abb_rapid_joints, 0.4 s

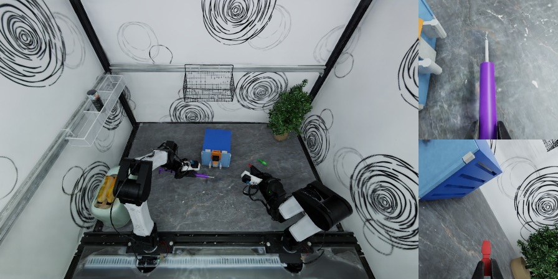R joints 25 92 5 78 8 -56, 322 -177 111, 95 29 -13, 27 -49 83, 8. L joints -9 107 63 -39 44 86, 316 128 59, -3 -69 -72, -99 11 -7, 16. Camera -126 52 888, 64 0 -77, 0 -100 1
T_ROB_R: MoveAbsJ [24.8,91.8,5.4,78.4,8.1,-55.8], vmax, fine, tool0;
T_ROB_R: g_MoveTo 8.1;
T_ROB_L: MoveAbsJ [-9.3,106.9,63.1,-38.9,44.5,86.1], vmax, fine, tool0;
T_ROB_L: g_MoveTo 16.0;

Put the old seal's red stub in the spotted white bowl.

T_ROB_R: MoveAbsJ [24.0,55.5,6.8,21.6,30.2,-19.1], vmax, fine, tool0;
T_ROB_R: g_MoveTo 1.6;
T_ROB_L: MoveAbsJ [-9.4,111.5,61.9,-34.0,44.8,85.5], vmax, fine, tool0;
T_ROB_L: g_MoveTo 0.0;
